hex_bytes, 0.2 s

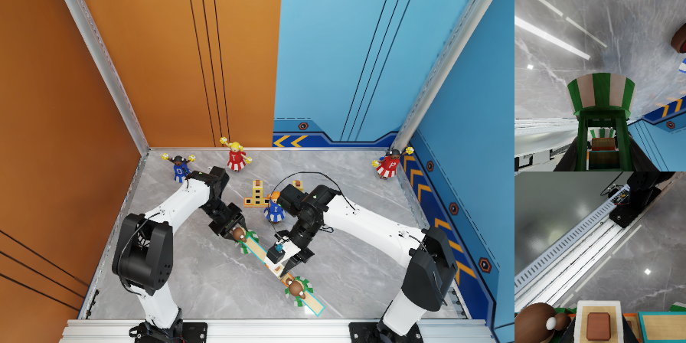R 58 710 255, -49 72 -50, -69 2 72, 31. L -52 768 385, 53 82 -22, 69 -27 67, 40. Camera 883, 0 77 64, 100 0 0

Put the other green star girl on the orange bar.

7FA8007FA803800802FFF800800800800800800FFF
